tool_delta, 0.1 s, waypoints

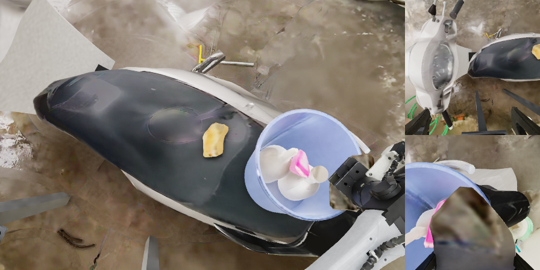R 414 722 -14, 25 96 14, 74 -9 -67, 77. L -338 531 163, 22 87 43, 88 1 -47, 93. Camera 1853, 13 99 12, 99 -13 0

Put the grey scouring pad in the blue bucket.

R500506495497501501459 L500500500
